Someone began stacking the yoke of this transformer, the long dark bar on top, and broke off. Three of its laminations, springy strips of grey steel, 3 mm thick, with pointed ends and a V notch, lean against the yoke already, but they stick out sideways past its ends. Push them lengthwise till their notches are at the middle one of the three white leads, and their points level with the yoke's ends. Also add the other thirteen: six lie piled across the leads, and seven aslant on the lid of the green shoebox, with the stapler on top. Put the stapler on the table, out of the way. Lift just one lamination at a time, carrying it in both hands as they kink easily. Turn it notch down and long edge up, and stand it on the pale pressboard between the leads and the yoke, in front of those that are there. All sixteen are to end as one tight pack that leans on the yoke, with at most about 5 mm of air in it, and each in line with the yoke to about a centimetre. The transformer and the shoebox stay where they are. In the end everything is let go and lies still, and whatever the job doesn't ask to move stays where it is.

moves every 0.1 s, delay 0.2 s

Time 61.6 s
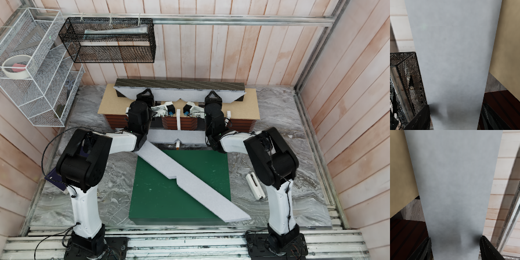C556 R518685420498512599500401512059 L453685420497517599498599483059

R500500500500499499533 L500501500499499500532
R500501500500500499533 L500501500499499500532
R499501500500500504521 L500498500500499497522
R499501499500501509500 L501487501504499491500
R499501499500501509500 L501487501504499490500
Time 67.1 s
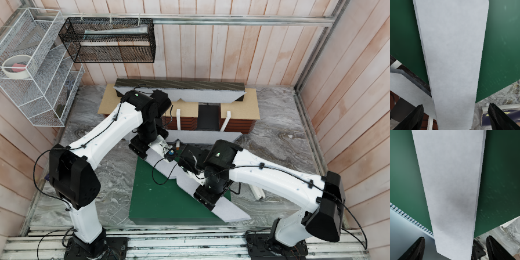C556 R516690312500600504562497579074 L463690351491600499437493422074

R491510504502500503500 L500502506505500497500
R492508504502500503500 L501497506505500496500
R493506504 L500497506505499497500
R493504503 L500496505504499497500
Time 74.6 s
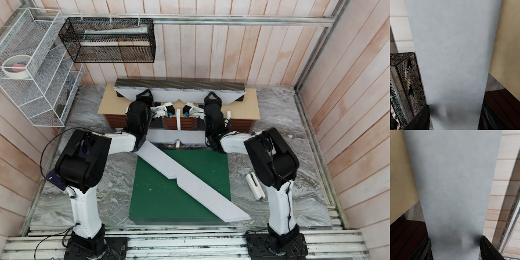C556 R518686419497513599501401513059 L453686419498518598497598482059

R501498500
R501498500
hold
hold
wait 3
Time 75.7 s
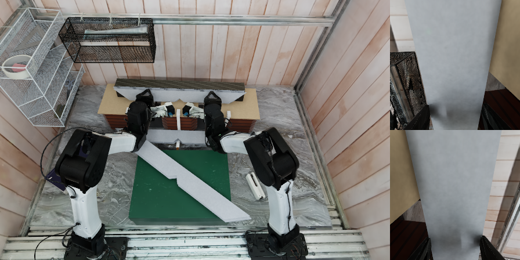C556 R517685419497513599500401513059 L453686419497517598498598483059

R500500500500501503521 L500498500501500499522
R498500499500501508500 L502490501504500496500
R498500499500500509500 L503488502505501495500
R498500499500500509500 L503488502505501496500
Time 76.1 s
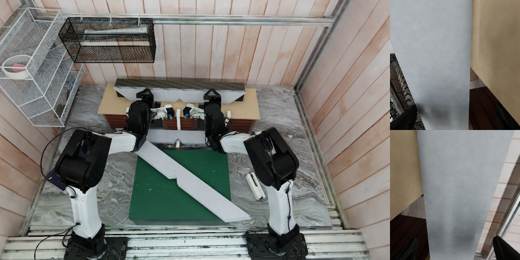C556 R518685419498513599491401513090 L452689419495523597493597477089

R497500497500500508500 L503488499505501496500
R497500494500500506500 L502491496504500496500
R498500489500500504500 L501494490503500497500
R499497486501500503500 L500497485
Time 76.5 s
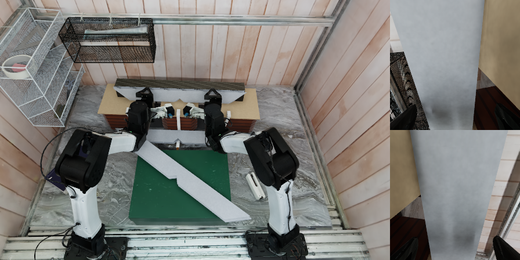C556 R519686419499513599496401513090 L452687419495519598495598481089

R497491484500500503500 L499496482499500499500
R495480484501500504500 L499487482499500499500
R495471474496502505500 L501475477494503498500
R497468463490504505500 L502473470489504499500
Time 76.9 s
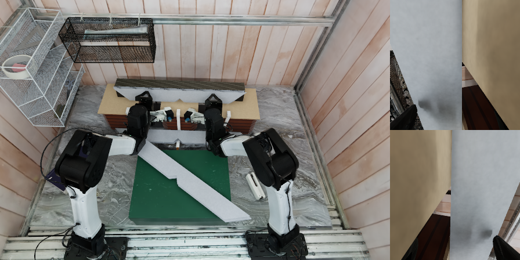C556 R519690415499518598495402518090 L451689415495522597495597478089

R499467450483507505491 L503476463481507500492
R502472441477510505491 L506485459474511501492
R505481437472513504490 L508495457468513503489
R507485435470514504494 L509498456466514504493
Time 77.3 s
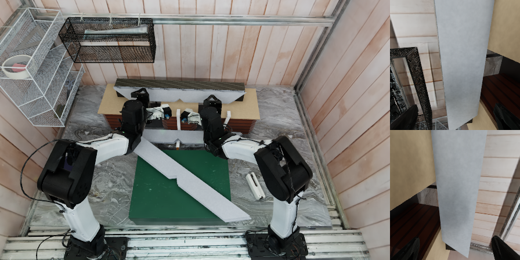C556 R517681403501529596500404529082 L451679408498531595495595469082

R511492431469516504494 L508502452465514505493
R515498424468516503500 L507507447464515506500
R517504419468517503500 L507514443464516508500
R518506415468518504500 L507518439465517509500
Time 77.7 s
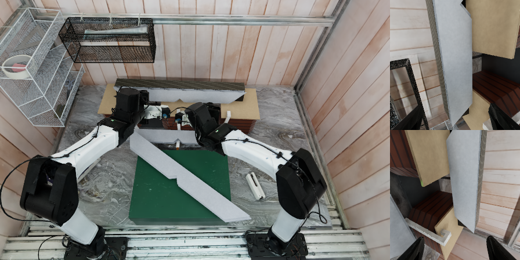C556 R514677387508553584510415552074 L454674400508555583487583446074

R517506412469518506500 L508519436466517510500
R515506412469519508500 L508517435467517510500
R514506412470519509500 L510513435468518511500
R513504412470519510500 L510514435468518511500
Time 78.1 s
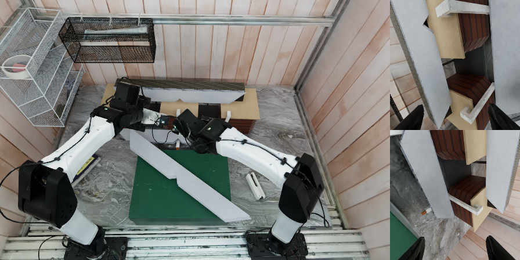C556 R515680364515575565523434572074 L456677387511577563474563427073

R511502413471519511500 L509519434467518513500
R509498413472519513500 L508523433466517514500
R508496417473518514500 L507522433467517516500
R507498420473518514500 L506519435468516516500
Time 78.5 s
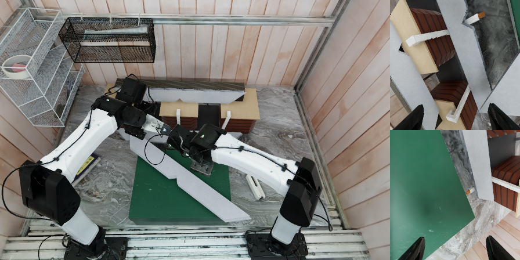C556 R514685341514590540540458581074 L461679373510591541457541420073

R509504430474515513500 L502517442470513516500
R508507439475513512500 L499517448472511516500
R507505453480510509500 L494514457477508514500
R503501464485507508500 L492511464481506512500
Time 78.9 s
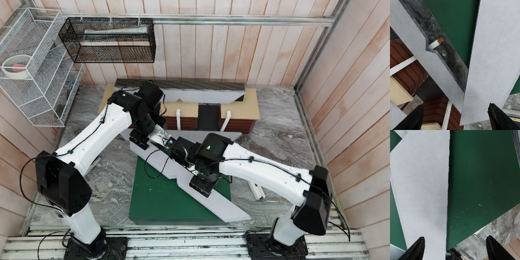C556 R515688321503599516557485581074 L466685360501599515442513420073

R502498476490504506500 L490505471486504508500
R503496482493503504500 L491500477490503506500
R504494487495502502500 L492499481492503504500
R505493489496501501500 L493499483493503504500
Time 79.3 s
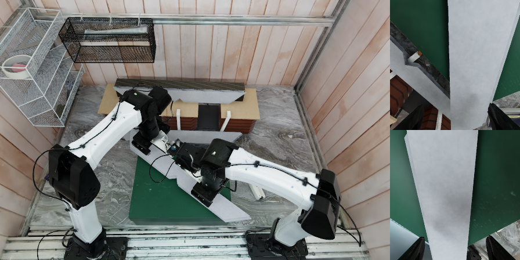C556 R514690316499600508561494579074 L465687357496600507439503420073

R506493490497500501500 L494499483493503503500
R507493490 L494499483493502503500
R507494491 L495499485494502503500
R507496492 L496499488495502502500
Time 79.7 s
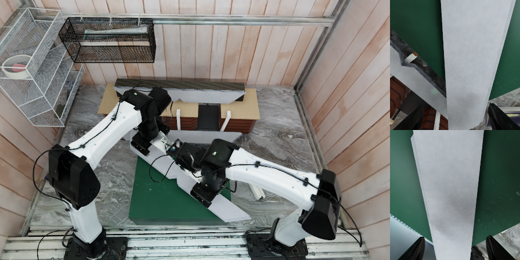C556 R514689315497600507561497579074 L465687355495600505439501421073

R506500495498500498500 L498499492497501501500
R504502497 L499499496
R502501499
hold
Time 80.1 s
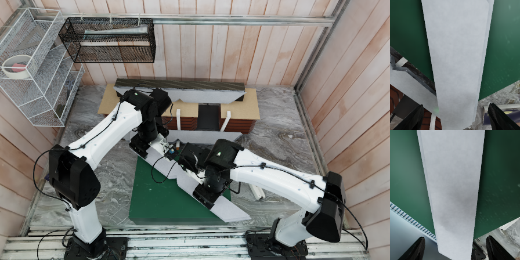C556 R515688313497600505561498579074 L463687352492600502437496422073

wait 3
R498505502 L500505501
R496510503 L499510502
R495514504 L497514503
R493515505501500502500 L495516503501500499500
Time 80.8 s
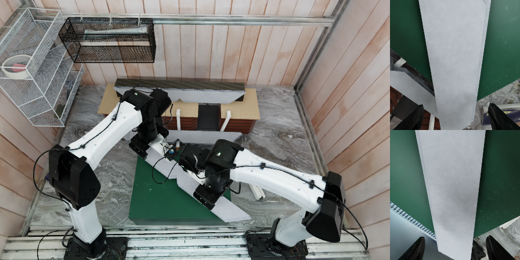C556 R516688313498600504561498579074 L464687352493600501437497422073

R492514506 L496513503
R492512506 L497510504
R493509505 L498505504503499498500
R494508505 L497504503502499498500
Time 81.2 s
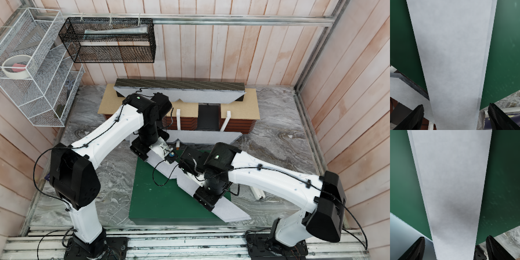C556 R516692313498600504561498579074 L464692352492600500436495423073

R495507504 L497503502
R495506504 L496501501
R496506504 L496501501
R496506504 L496502500
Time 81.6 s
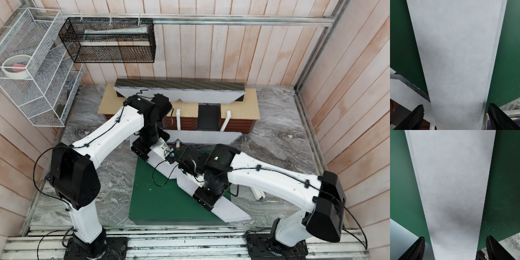C556 R515693313497600505561498579074 L464693353493600501436496423073

R497506503 L496502500
R496505503 L496501500
R497505503 L496500500
R496504504 L496500500
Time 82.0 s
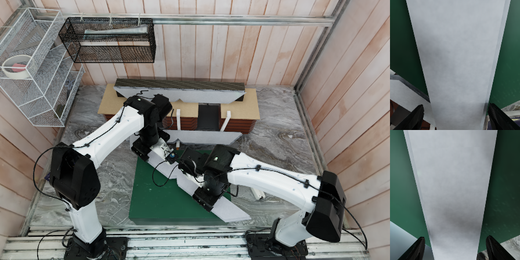C556 R515694313497600505561498579074 L464694353493600501436496423073

R497505503 L495501500
R497505503 L496500500
R498504502 L498499501
R498502501 L499498501
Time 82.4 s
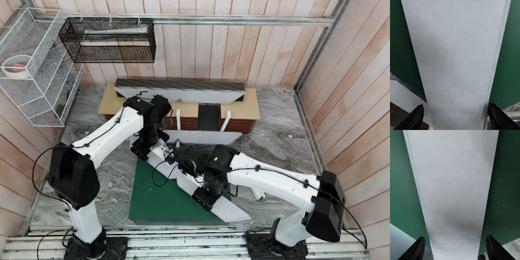C556 R514695313496600505561498579074 L463695352493600501437496422073

R499501501 L499499500
R500502501
hold
hold
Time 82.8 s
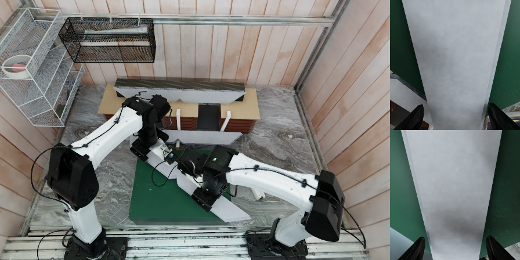C556 R514695314496600505561498579074 L463694353494600502437497422073

hold
hold
R500500500500500499476 L500501500500500500476
R500500500500500499476 L500501500500500500476
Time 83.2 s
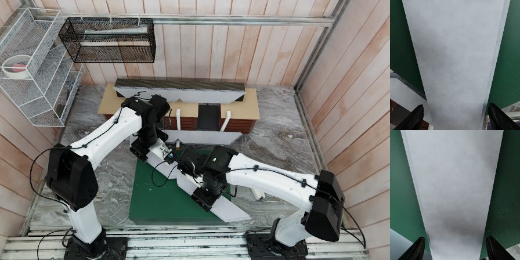C556 R514696314496600505561498579074 L463694353494600502437498422073

R500500500500500500488 L500500500500500500487
R500500500501500500492 L500500500500500500491
R500500501501500500492 L500500500500500500491
R501500501501500499492 L500500500500500500491
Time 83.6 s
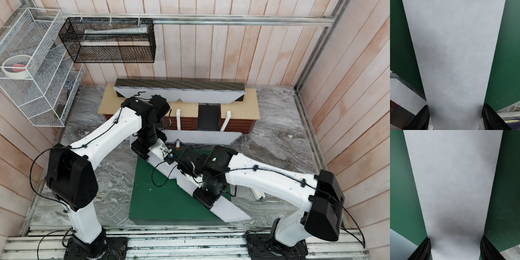C556 R514696314496600505561498579059 L463694353494600502437498422059

R500500501
R500500500
hold
hold
L500500500500500500514
L500500500500500500507
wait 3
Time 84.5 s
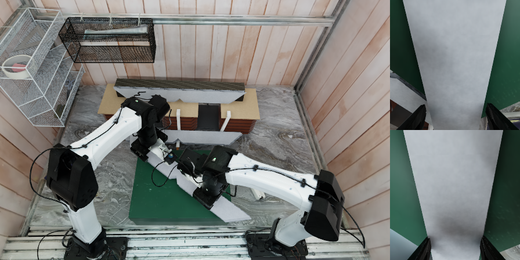C556 R514696314496600505561498579059 L463694353494600502437498422066

hold
hold
hold
L500499500
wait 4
L500499500500501500500
L500499500500502500500
hold
hold
hold
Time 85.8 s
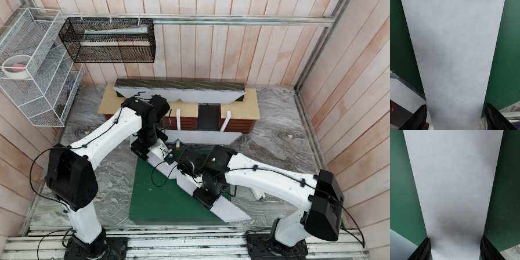C556 R514696314497600505561498579059 L463694353494600502436498423066

hold
hold
L501499501501498500500
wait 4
L501499501501500500500
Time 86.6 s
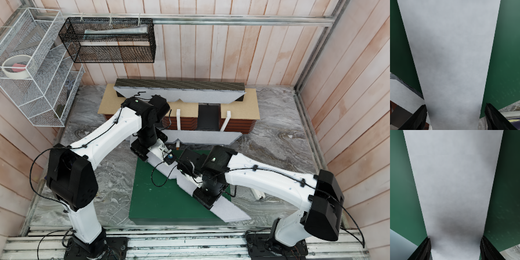C556 R514696314497600505561498579059 L463694352494600502436497423066

L500498501500502500500
hold
hold
L499501498
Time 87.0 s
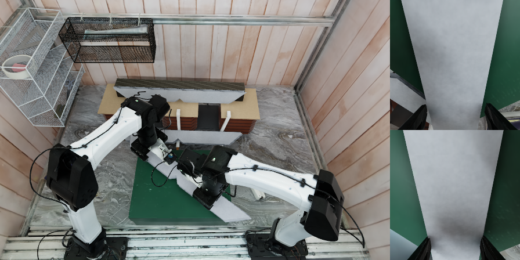C556 R514696314497600505561498579059 L463694353494600503437499423066

L499502498
L499502498
L499502498
L499502499
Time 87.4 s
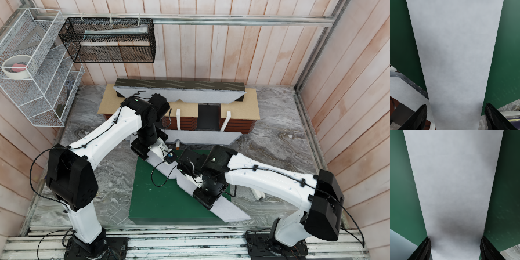C556 R514696314497600505561498579059 L463693353494600503436498423066

L500502499
L500502499
hold
hold
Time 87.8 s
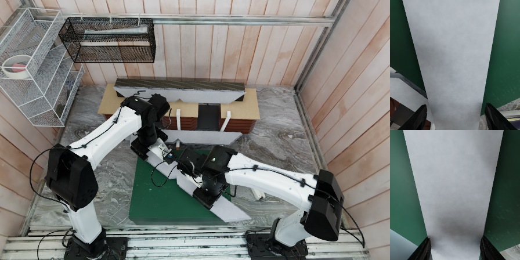C556 R514696314497600505561498579059 L463693353494600503435498424066

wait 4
L500502499500498501500
L500503499
L499503500
L498502501
L499501501
hold
L500501501501499500484
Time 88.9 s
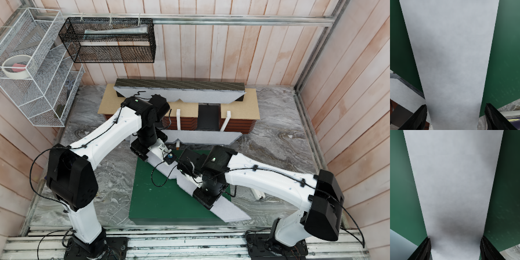C556 R514696314497600505561498579059 L463694352494600502436497423066

L500500502501499500484
L499500501500499500490
L499500501500499500491
L500500501500499500491
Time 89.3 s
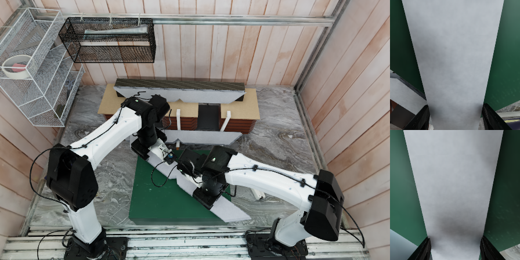C556 R514696314497600505561498579059 L463694353494600502437498423059

L500500500
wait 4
R501498500 L500498500
R502496500 L499496499
R507487507504499494490 L500487505504499497490
R512478514508497489490 L500478511508498493490
R516465527517494483490 L500465521516495487490
R518457538524491480490 L499455528522493482490
R515457546527489479490 L497453533526491480490
R512461551528487480490 L497458535527490480490
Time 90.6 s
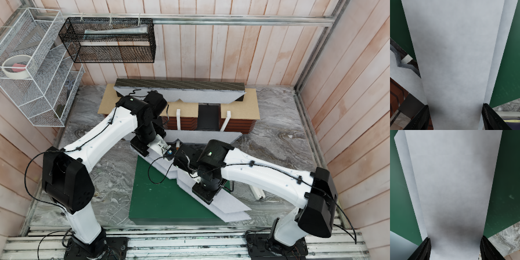C556 R515688321507598518558481580059 L463687359502599516440515422059

R507470560527485482490 L497468543527488481490
R503476569528483484490 L497473550528487481490
R500479577529481485490 L497477554530485481490
R496480581531481487490 L495477556531485482490
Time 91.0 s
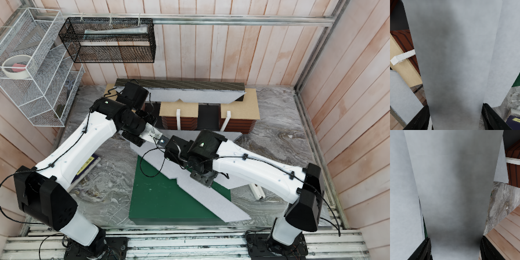C556 R516678341520586548541449576059 L459677371515588546456547424059

R494478583533481488490 L494473555533484483490
R493477584534482489490 L493468555534484485490
R490470585536481491490 L493465554536484486490
R488462584538481493490 L492462554537484487490
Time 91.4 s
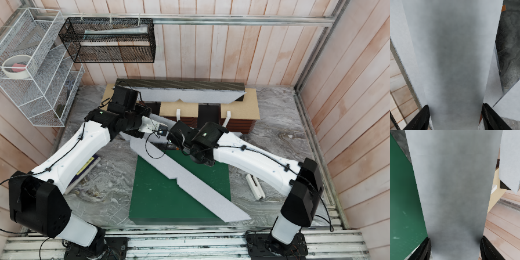C556 R518677362521570568524429566059 L457677383517573566472568432059

R487454582540480495490 L491460553538483488490
R487447579542480496490 L491458552539483489490
R488446576542479496490 L491461552539483490490
R488447574543479497490 L491463550539483491490
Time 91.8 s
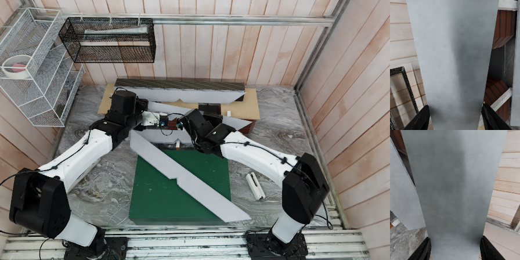C556 R518674389513543590508410542059 L454672398510547588489588454059

R489464570537480498490 L492473545535484494490
R491478566533482500490 L493481540531486496490
R493497549523487501490 L495498532521490498490
R494510533514491502490 L496511526514494499490
